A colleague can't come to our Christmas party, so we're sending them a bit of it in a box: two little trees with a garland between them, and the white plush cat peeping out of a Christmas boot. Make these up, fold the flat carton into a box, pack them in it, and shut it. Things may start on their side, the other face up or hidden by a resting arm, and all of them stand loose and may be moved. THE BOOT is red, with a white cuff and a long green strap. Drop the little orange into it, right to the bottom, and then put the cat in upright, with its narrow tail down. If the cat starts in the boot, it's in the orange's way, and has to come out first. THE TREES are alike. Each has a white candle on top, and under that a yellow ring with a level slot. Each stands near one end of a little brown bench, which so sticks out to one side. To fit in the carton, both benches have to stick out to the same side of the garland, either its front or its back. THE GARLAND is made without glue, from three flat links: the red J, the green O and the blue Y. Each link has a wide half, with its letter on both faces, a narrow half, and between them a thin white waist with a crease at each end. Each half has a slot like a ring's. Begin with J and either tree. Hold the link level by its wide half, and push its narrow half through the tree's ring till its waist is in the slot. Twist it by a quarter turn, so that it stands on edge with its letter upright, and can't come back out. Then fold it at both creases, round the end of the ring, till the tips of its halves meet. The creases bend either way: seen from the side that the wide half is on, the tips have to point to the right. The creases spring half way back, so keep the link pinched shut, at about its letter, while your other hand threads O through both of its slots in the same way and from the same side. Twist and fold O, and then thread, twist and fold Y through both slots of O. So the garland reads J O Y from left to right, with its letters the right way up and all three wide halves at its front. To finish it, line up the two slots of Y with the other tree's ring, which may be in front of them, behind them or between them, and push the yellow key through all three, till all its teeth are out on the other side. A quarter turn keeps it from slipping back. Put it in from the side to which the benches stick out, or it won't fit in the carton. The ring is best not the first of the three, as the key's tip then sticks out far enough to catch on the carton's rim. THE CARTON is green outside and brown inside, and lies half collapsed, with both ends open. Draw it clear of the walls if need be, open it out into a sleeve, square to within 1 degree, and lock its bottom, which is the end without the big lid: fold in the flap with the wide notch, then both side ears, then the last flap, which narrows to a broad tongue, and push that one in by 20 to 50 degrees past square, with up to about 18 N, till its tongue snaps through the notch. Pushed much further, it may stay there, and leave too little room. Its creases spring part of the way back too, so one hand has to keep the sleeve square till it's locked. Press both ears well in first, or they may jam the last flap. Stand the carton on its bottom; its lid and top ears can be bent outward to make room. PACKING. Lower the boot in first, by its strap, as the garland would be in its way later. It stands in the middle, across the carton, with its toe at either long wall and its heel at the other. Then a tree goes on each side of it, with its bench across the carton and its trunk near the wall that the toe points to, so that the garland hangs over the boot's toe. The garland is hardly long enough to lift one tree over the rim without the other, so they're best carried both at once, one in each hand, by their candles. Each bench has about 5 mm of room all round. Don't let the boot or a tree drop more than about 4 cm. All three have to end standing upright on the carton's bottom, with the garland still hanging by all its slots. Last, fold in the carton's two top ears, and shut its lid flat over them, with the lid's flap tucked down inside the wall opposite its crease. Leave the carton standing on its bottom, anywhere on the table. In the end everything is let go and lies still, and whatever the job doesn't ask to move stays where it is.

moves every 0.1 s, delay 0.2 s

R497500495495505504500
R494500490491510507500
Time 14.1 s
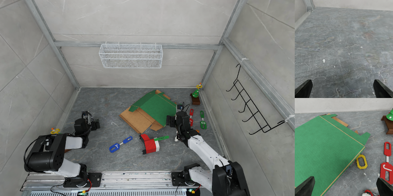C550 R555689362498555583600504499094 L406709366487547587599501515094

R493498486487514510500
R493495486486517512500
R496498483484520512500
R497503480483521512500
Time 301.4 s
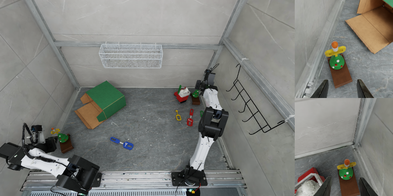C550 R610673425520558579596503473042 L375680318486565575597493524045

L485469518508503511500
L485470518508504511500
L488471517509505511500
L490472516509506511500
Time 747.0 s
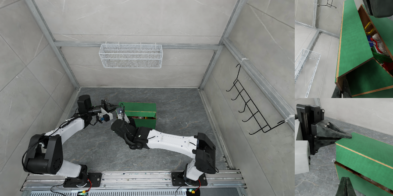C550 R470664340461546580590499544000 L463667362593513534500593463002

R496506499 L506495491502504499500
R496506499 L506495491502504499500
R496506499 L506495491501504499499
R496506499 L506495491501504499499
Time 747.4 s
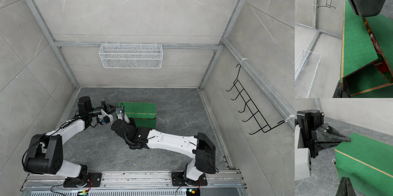C550 R470664340461546580590499544000 L463667362593512534500594465002

R496506499 L506495491501504499499
R498504499 L506495491501504499499
R499502500 L506494491501504500499
L506494491501504500499
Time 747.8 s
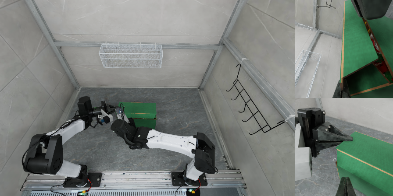C550 R469665340460547579589499545000 L463667362593512534500594466002

L506494491501504499499
L506494491500504499499
L506494491500504499499
L506494491500504499499
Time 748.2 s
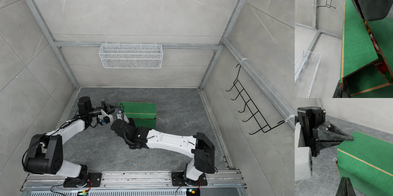C550 R469665340460547578589500546000 L463667362593512534500594466002

L506494491501504499499
L506494491501504499499
L506494492500504499499
L506494492500504499499
L506494492501504499499
L506494492501504499499
L506494492501504499499
L506494492501504499499
L506494492500504499499
L506494492500504499499
L505494492501504499499
L505494492501504499499
L505494492500504499499
R500501502 L505494492500504499499
R500502504 L505494492501504499499
R500502506 L505494492501504499499
R499503506 L505494492500504499499
R499504506 L505494492500504499499
R498504506 L505494492500504499499
R499503506 L505494492500504499499
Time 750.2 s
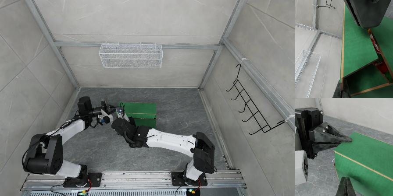C550 R470666342460547579589500545000 L463667362593512534500594466002

R499503506 L505494492500504499499
R498503506 L505494492501504499499
R498503506 L505495493501503499499
R500500500 L505495493501503499499
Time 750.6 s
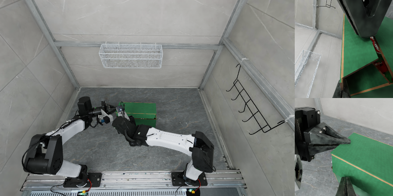C550 R469666344460547578589500546000 L463667362593513534500594466002

R500500500 L505495493501503499499
L505495493501504499499
L505495493501504499499
R503506503500501498500 L505495493501505499499
R506511505499503497500 L505494492501506499499
R509517507498504495500 L505493491501506498499
R511522509498505493500 L505493491502507498499
R514527511498505492500 L505492490502508498499
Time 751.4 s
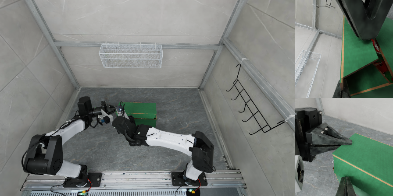C550 R469666344459547578589500546000 L463667362593513534500594466002

R516532513497506490500 L505491490502509498499
R517530512497506490500 L505491490502509497499
R518528513498507491500 L506491488501510497499
R520527514498507491500 L506491486501511497499
